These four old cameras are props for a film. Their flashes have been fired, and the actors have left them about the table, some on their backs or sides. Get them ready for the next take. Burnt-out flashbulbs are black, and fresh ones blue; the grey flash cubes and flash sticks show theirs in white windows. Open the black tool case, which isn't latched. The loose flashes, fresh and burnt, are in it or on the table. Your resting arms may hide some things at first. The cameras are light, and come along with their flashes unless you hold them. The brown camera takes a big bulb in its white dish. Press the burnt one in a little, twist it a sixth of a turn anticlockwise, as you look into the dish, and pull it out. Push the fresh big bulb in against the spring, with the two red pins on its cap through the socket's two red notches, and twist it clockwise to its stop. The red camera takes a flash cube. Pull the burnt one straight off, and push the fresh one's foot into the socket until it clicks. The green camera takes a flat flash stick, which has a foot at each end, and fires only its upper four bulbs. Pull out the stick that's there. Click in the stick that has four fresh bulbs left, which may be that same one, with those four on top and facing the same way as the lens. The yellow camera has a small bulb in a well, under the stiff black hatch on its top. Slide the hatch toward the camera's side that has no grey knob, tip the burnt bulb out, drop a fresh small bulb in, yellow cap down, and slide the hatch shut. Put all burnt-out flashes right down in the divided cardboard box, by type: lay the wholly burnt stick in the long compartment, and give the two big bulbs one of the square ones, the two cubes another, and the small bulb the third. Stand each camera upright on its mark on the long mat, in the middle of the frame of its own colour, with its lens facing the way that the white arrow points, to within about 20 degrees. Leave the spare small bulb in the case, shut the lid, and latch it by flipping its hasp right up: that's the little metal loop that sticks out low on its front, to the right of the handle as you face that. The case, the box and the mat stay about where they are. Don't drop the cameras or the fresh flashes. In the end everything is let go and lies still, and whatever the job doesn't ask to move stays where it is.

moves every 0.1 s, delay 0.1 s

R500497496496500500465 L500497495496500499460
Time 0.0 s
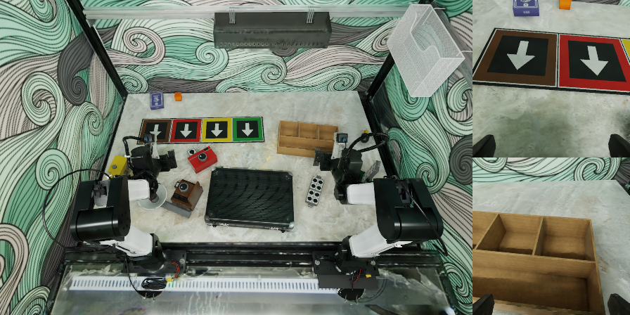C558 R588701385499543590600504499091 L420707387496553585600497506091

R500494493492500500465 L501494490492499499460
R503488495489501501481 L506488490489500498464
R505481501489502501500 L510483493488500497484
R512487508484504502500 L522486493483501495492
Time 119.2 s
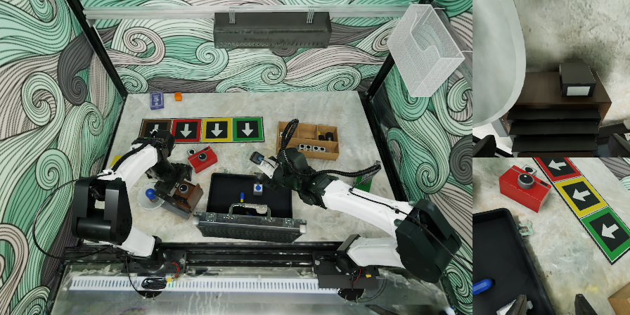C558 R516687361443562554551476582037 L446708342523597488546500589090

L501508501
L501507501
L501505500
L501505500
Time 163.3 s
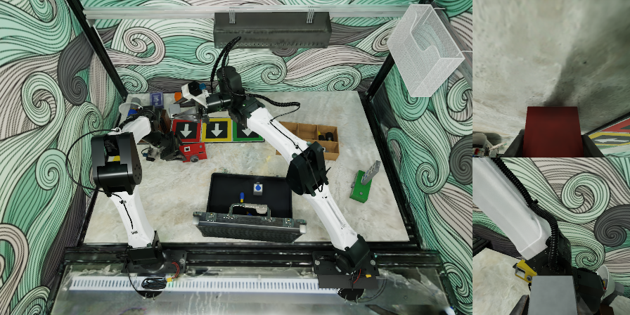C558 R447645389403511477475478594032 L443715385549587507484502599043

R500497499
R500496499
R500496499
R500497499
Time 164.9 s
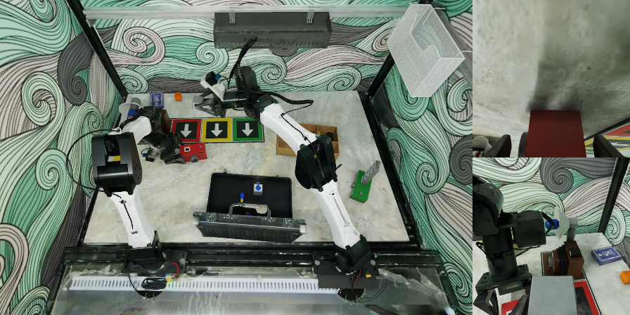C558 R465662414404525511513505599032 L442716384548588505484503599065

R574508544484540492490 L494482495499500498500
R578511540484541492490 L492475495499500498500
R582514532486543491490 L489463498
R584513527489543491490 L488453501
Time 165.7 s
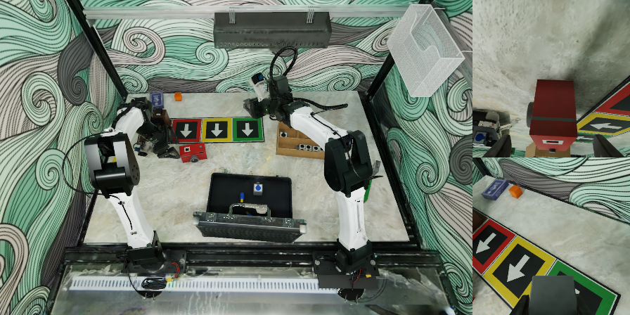C558 R514684426444558559581523554032 L438704385547588503484505599065

R582510497506542491490 L498480498503500498500
R581509494509542491490 L498484499503500498500
R576509488510540492490 L498484501504500498500
R572508485511537493490 L498484502505500498500
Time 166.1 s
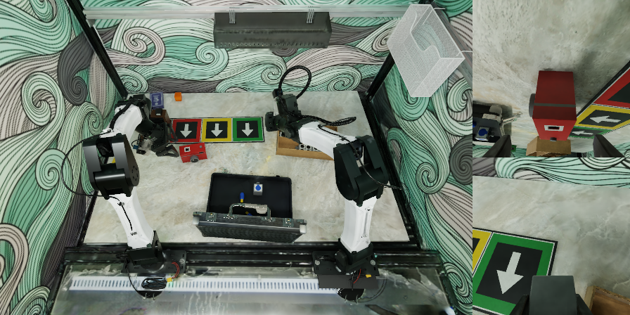C558 R534695419473565571596514524032 L438702384548588503484506599065

R560503484510531494490 L498484503505500499500
R550499485509525495490 L499487503504500499500
R533487495510517497490 L500492503
R522483501508512499490 L501498501
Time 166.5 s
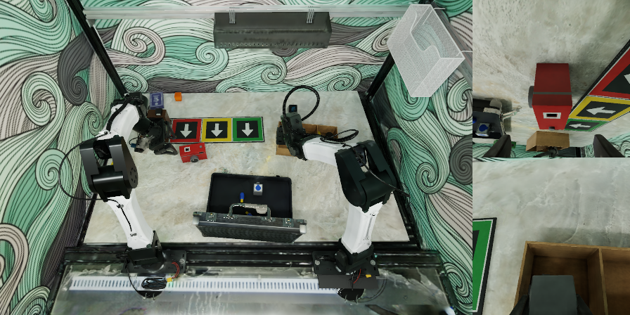C558 R552705409502565576600504494032 L438698384548587506484502599065

R514483505507507499490
R511483505506505499490 L500502500
R510484505505504499490 L500502500
R509485504504504499490 L500502500
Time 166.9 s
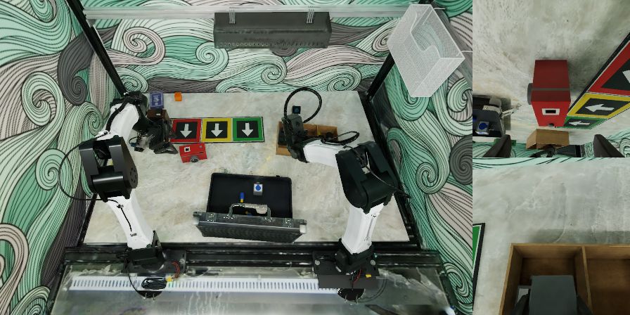C558 R554704408506563578599504489032 L438697385549587507484502599065

R508487503504503500490 L500502500
R505490503503502500490 L500502500
R503495502 L500502500
L500502500
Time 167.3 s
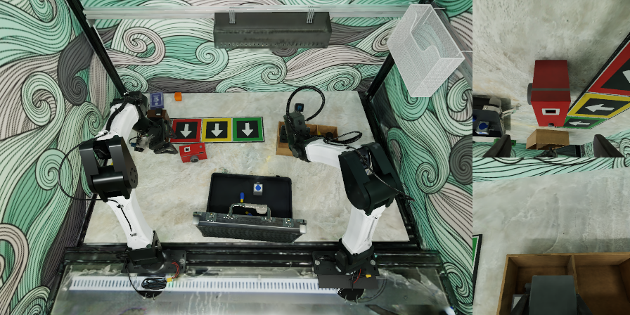C558 R556700409509560580599504486032 L438697385549587507484502599065

L500502500
L500502500
L500502500
L500502500
L500502500
L500502500
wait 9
R499503499501499500490
R498505499503499500490
R498509500503499500490
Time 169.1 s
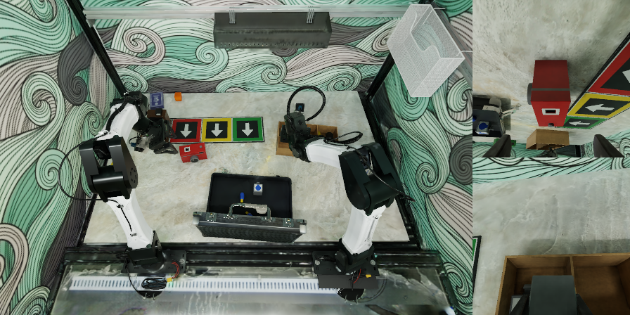C558 R557701409509559580599504486032 L438697385549587507484501599065

R498511502503498500490
R499515501501499499490
R502522498
R502521498498499498490
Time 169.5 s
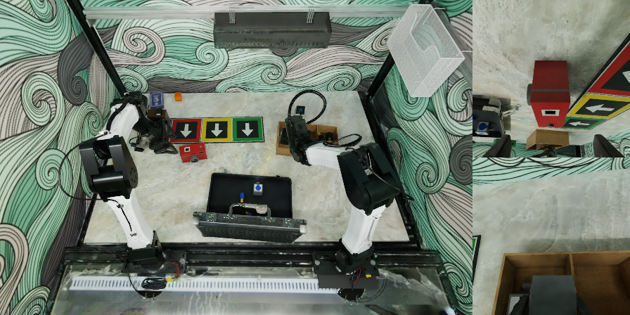C558 R557702409508557582599505486032 L438698385549587507484502599065

R502516499
R500509502
R499507502
R499508501
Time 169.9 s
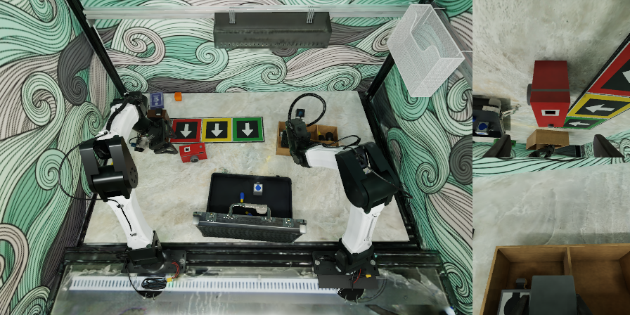C558 R558705408509558581599504486032 L438698385549587507484502599065

R499509501
R499508500
R499505500
R499503500
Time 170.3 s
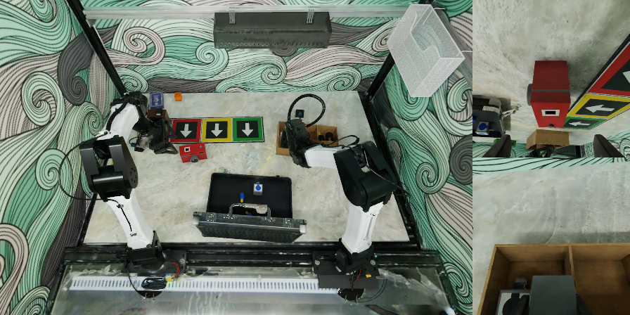C558 R558706408508558581599504487032 L438698385549587506484502599065

R500503499
R500503499
R500503499
R500503499
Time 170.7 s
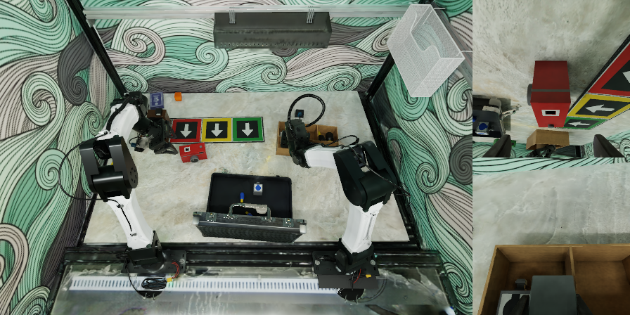C558 R558706408508557581599504487032 L438698385549587506484502599065

R500503499
R500502499
R500502499
R500502499
R500502499
R500502499
R500502499
R500502499
R500502499
R500502499
R500502499
R500502499
R500502499499500500525
R500502499499500500525
R500502499499500500519
hold
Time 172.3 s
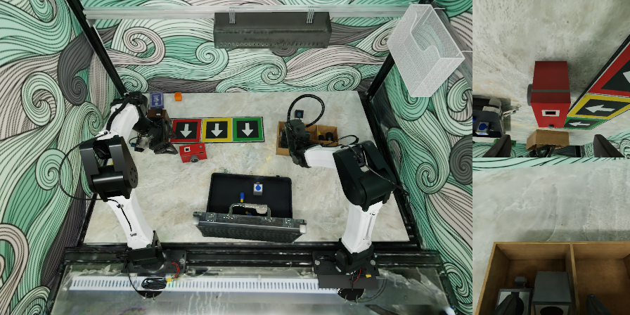C558 R558707408508559581599503487055 L438698385549587506484502599065

hold
hold
R500499500
R501499499
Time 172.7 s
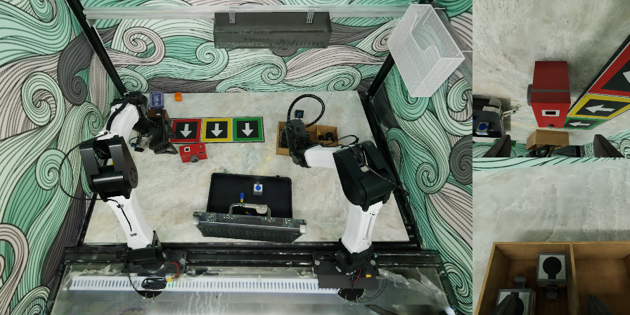C558 R558707408508559581599503487056 L438698385549587506484502599065

R500498497
R500497495500501500500
R500495490
R501494486499501499500
R502492477496501498500
R501490471494500497500
R498480468492499498500
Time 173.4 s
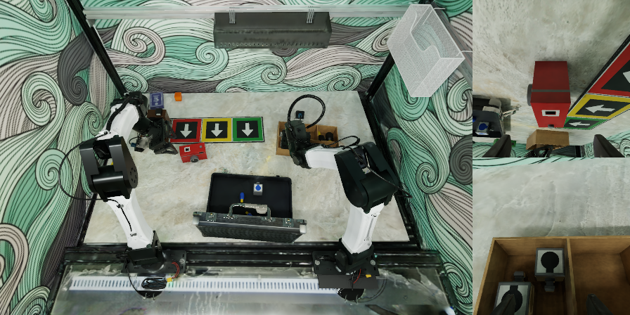C558 R558707406509560579599503487056 L438698385549587506484502599065

R495471468491498499500
R489473464487497502500
R482474464484495505500
R475479461479494507500
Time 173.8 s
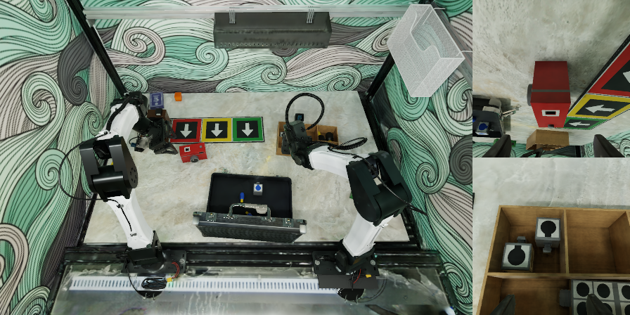C558 R556703395508571570599499489056 L438698385549587506484502599065

R471486455475493508500
R469490448471494508500
R469492444468495508500
R468491442465497507500
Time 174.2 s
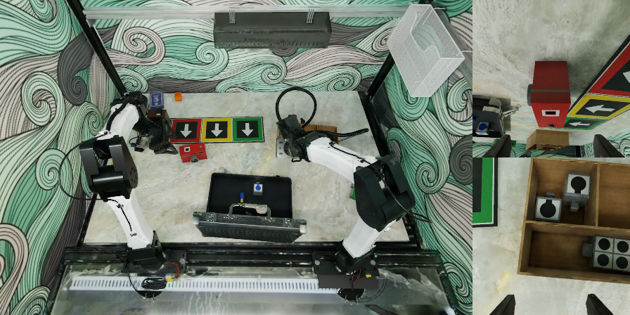C558 R547701384499587549600503496056 L438698385549587506484502599065

R468495441462499505500
R467501437458501502500
R467503433456502500500
R466502437458504498500
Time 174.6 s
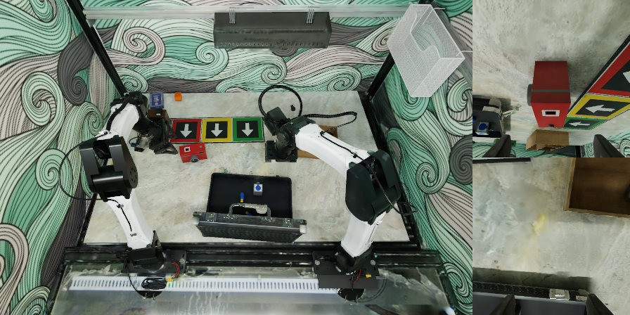C558 R535699371492598516600508497056 L438698385549587506484502599065

R466499441461505497500
R470500453468505496500
R474501462475505496500
R486498474484504497500
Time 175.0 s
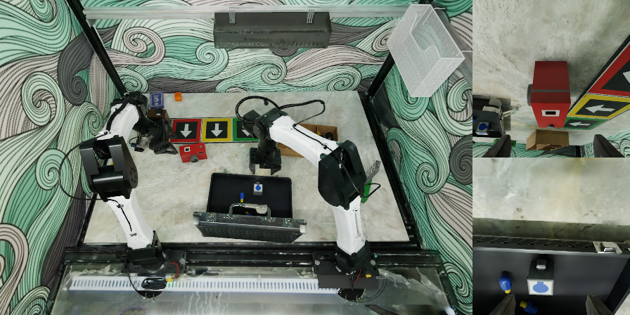C558 R522702359494598482600505493056 L438698385549587506484502599065

R495495482490503498500
R501492489495502498500
R500492493
R500494496
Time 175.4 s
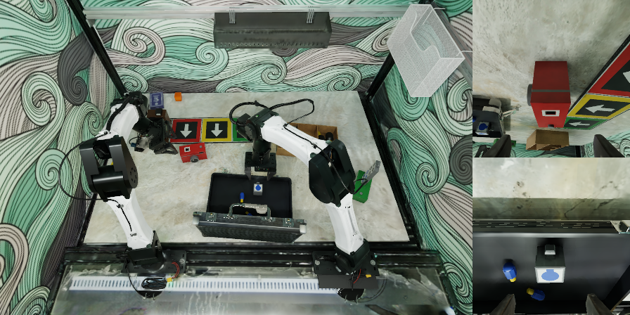C558 R520703354495596472599502490056 L438698385549587506484502599065

R500496496
R499497497
R499498497
R499499499
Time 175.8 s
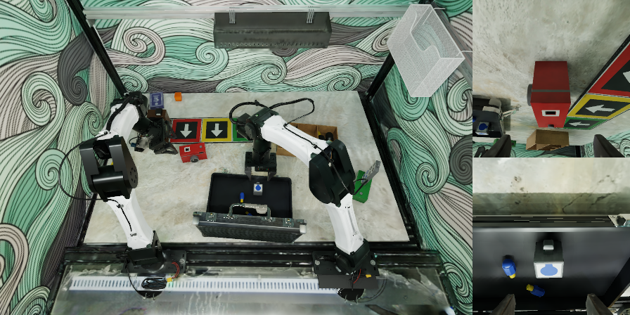C558 R520702353496596471599501489056 L438698385549587506484502599065

hold
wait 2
R498504502501500502500
R496509503502500502500
R495516501503500502500
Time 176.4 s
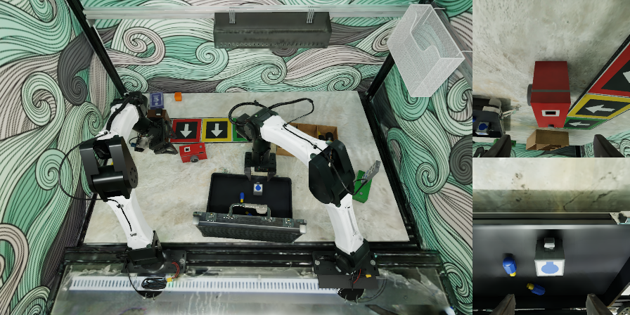C558 R520701353496596471599501489056 L438698385549587506484502599065

R496521498502500502500
R497524496
R496522497503500503500
R496520497503500503500
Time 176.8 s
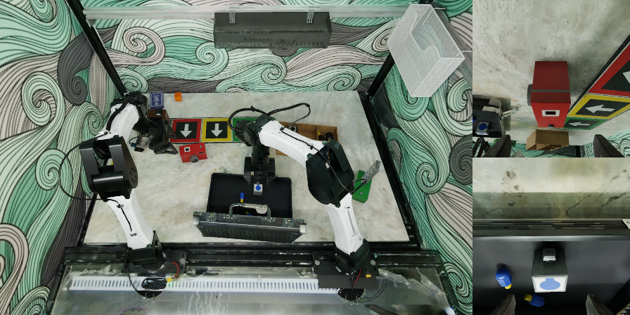C558 R520708351497595470599500490056 L438698385549587506484502599065

R496518497503500503500
R496513499503500503500
R496511499503500503500
R497507500503500502500
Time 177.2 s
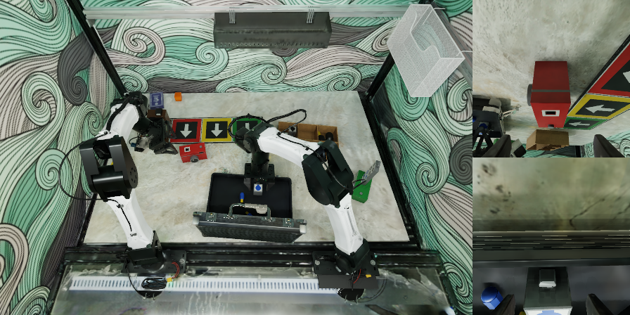C558 R520714349497595469599500490056 L438698385549587506484502599065

R498506499502500502500
R499503499
R499502500
hold
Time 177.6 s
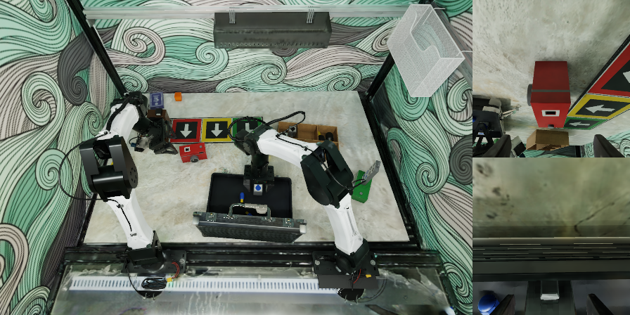C558 R520716349497595470599500490056 L438698385549587506484502599065

hold
hold
R499500500502500502460 L508493499511509499490
R499499500502500501460 L517487499522517499490
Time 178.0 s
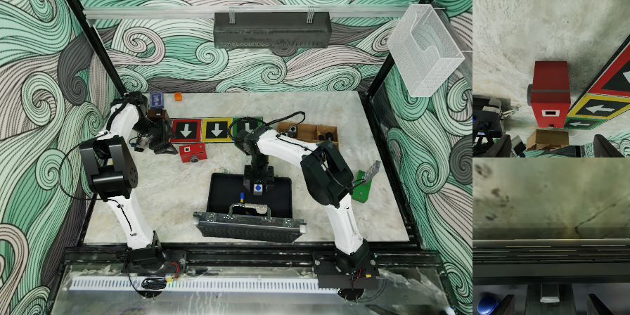C558 R520717349497595470599500490047 L438698385549587506484502599063

R499497500502500501479 L528477492533525500494
R499496501502500501485 L537462492543530500500
R500496500501500501485 L542457492549533501500
R501496500501500500485 L541459494550534502500
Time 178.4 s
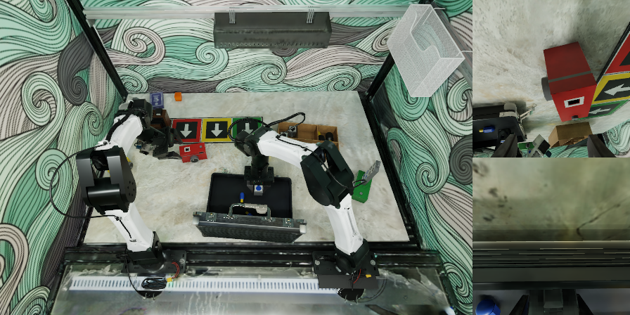C558 R519717348496595470599501489032 L445697378551585514505481598056

R502493499 L542468493549534503500
R504491497499500499490 L544472492548535504500
R504485496 L546479489545534504500
R505480494497500498490 L547482488543534503500
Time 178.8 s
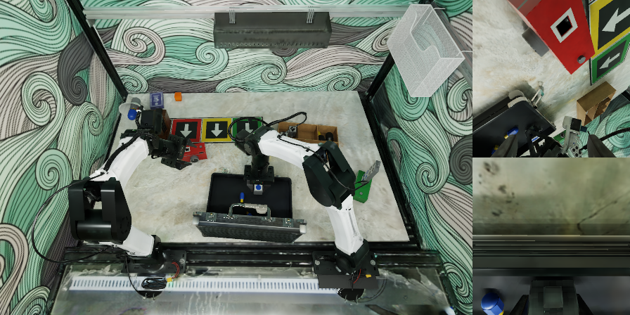C558 R519716349495596471599502489032 L457693370556578528535447577056

R501467499497503501490 L541487488536529502500
R496456504499507505490 L535490488529525500500
R496439518501516512490 L522487497522516499500
R499428528502525518490 L513484504518510498500
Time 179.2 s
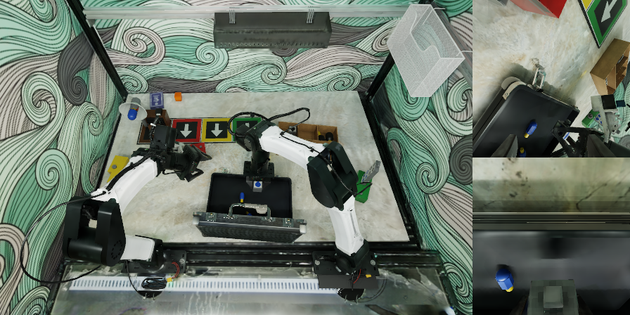C558 R518707349491596472599505487032 L468695362562573529555433551056

R502430543501533521490 L507481509515506498500
R501438549499536522490 L506481509513505497500
R490463549492535521490 L506483507511504497500
R481483547487533520490 L506483506510504497500
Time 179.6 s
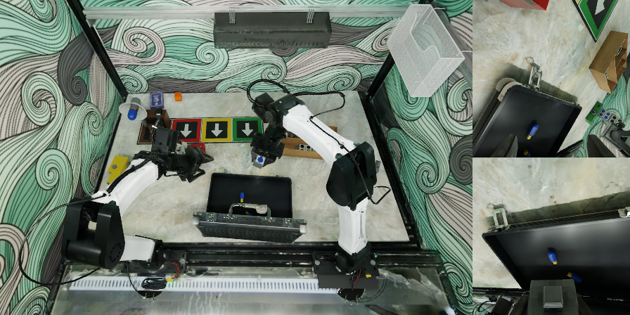C558 R518687362464592485586527458032 L469694363563571531556430544056

R468512541478529519490 L504486505508503498500
R459536537471526518490 L503491503505502499500
R448549521465522516490 L502496502
R441548507461518516490 L502498501
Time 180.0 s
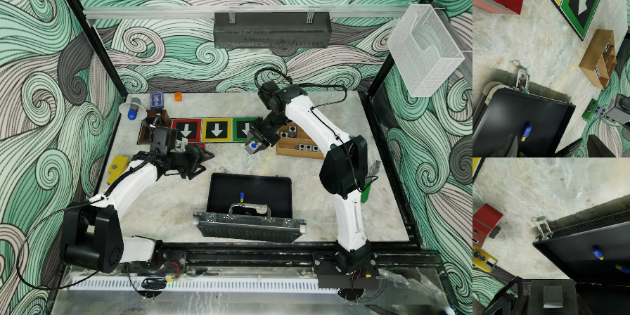C558 R509689372444581483565530430032 L470691364565567535556426538056

R438531491461515515490
R435517479461512514490
R444504475467508511490
R454498479472506509490
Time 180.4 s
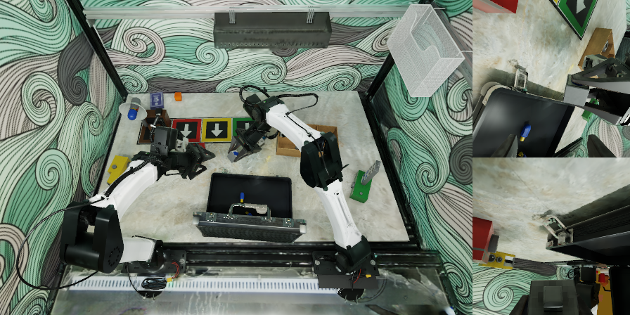C558 R492699369432565465551508415032 L471691364566567535556426537056

R473499489481505506490
R487502496486504503490
R496506501491503502490
R498508503494502501490
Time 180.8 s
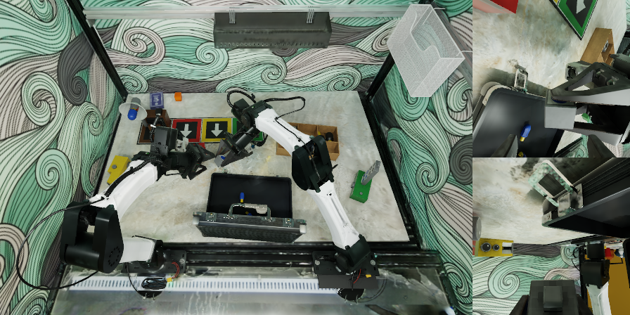C558 R483696364428555458549498413032 L471691364566567535556426537056

R499510503495501501490
R499510503495501501490
R500510503496501501490
R501506502497501500490
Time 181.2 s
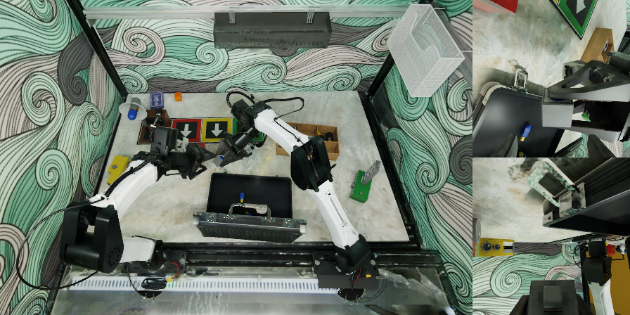C558 R482698364427553457548495412032 L471691364566567535556426537056

R502501502
R501499502
hold
hold
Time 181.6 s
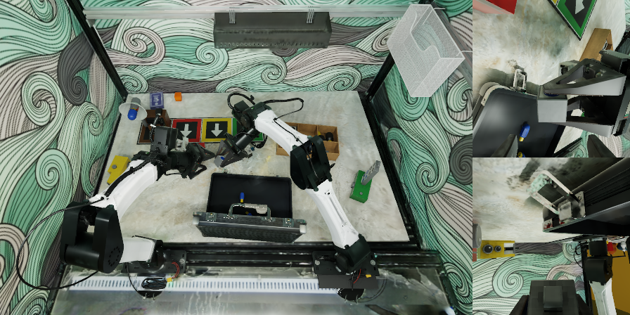C558 R482698365427552457547494412032 L471690364566567535556426537056

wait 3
L503503505
L507505509501499501500
L512510513
L515515515500500501500
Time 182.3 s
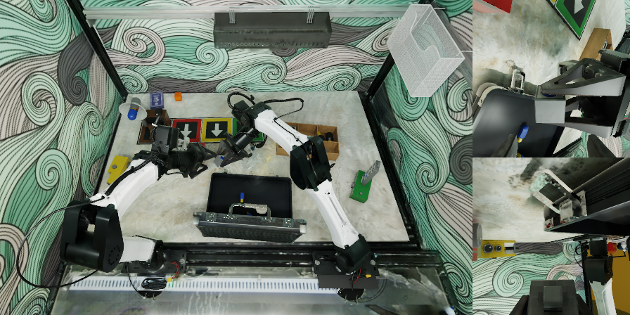C558 R482698365426552457547494412032 L472691365566567535556426537056

L515517514
L514516513500500501500
L511512511
L508511510
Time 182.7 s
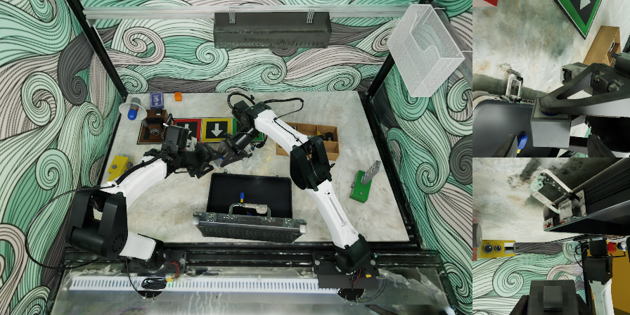C558 R482698365427552457547494412032 L477695367565568532558427537056

L506509509
L505509507
L503508505
L501507503
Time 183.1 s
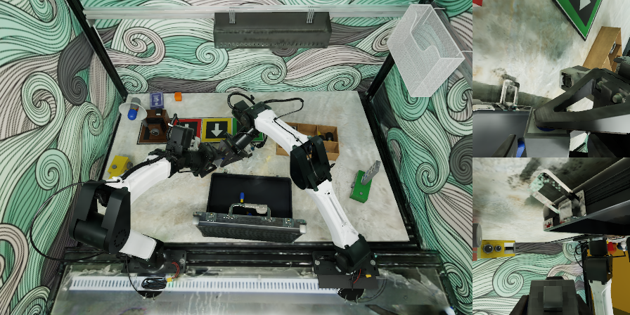C558 R482698365427552457547494412032 L480697369565568533558427537056

L499507502
L499508501
L499508501
L499508501
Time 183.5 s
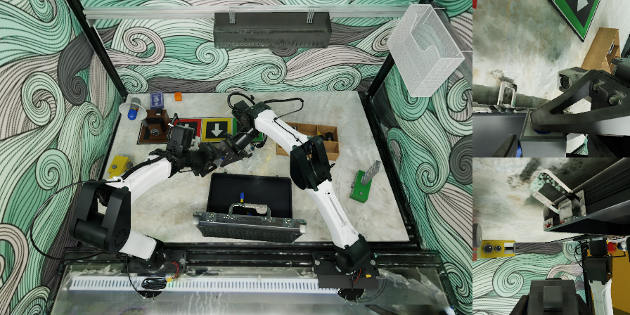C558 R482698365427552457547494412032 L480697369565568534558427536056

L499508500
L499507499
L499505498
L499504498
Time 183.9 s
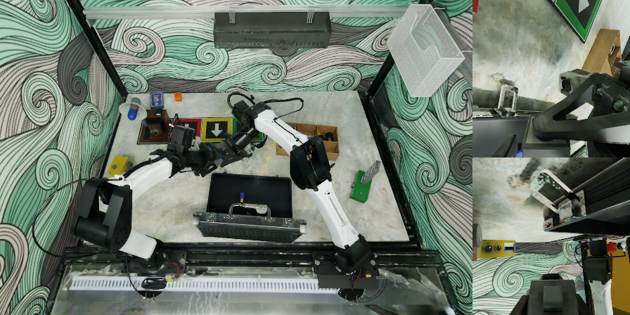C558 R482698365427552457547494412032 L480698370565568534558427536056

L499502499
hold
hold
hold
L500500500499500500460
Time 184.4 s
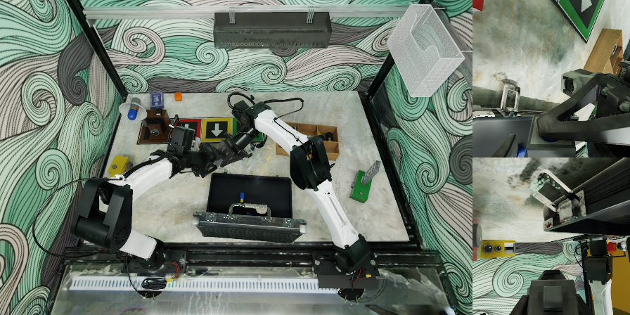C558 R482698365427552457547494412032 L480699369565568534558427537056

L500500500499500500460
L500500500499500500480
L500499500499501500483
L501499500499501500483
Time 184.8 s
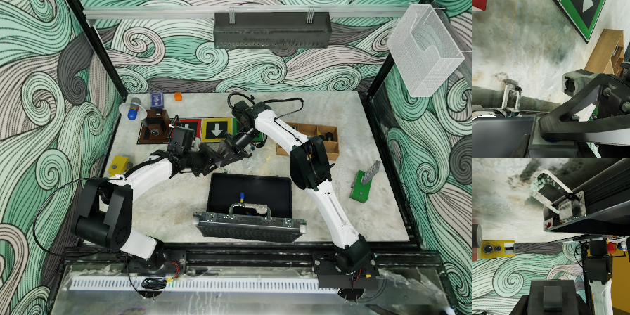C558 R482698365427552457547493412032 L480699369565569534558427537033

L501499500499501500483
hold
hold
hold
hold
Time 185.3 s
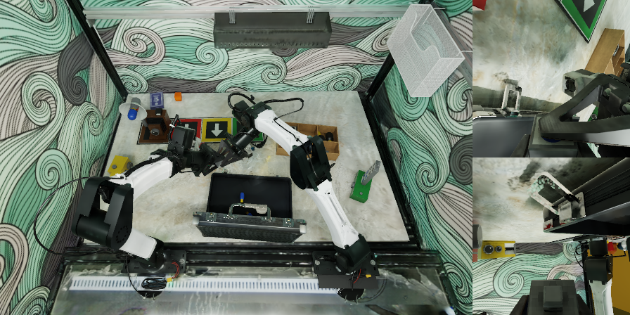C558 R482699365427552457547493412032 L480699369565569533558428538033

hold
hold
hold
hold
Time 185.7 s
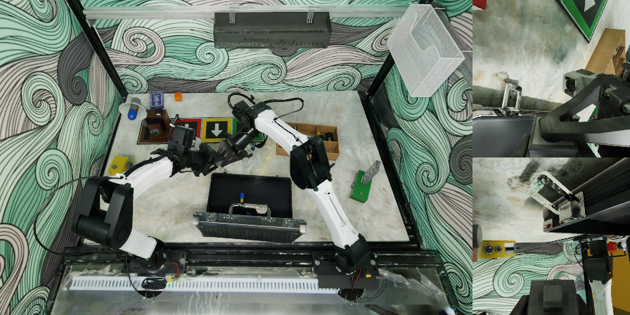C558 R482699365426552457547493412032 L480699369565569532558428538033

hold
R500500500501500500521
R501500500501500500521
R501500500500500500516
L500498501
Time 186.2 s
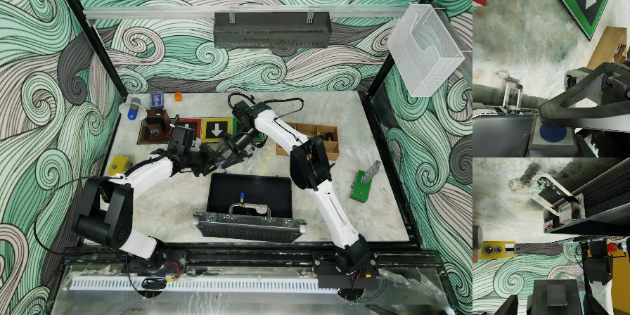C558 R482699365427553457547493412051 L480699369565569531559428538033

L500498502
L500498502
L500498502
R500499498 L500498502
R502498498 L500498502
R503496499 L500498502
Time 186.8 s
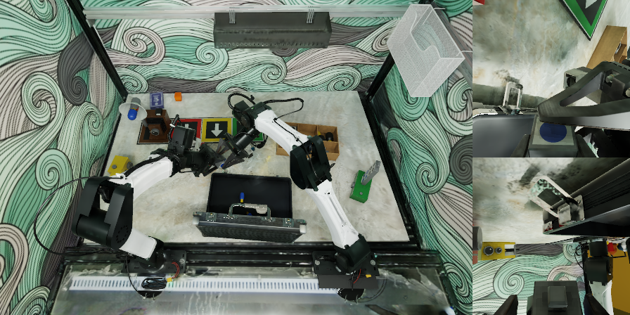C558 R482699365427553457547492412051 L480699369565569531559428537033

R505492501500499501500 L500498501
R507489501 L500498501
R510486504
R513486506499500500500
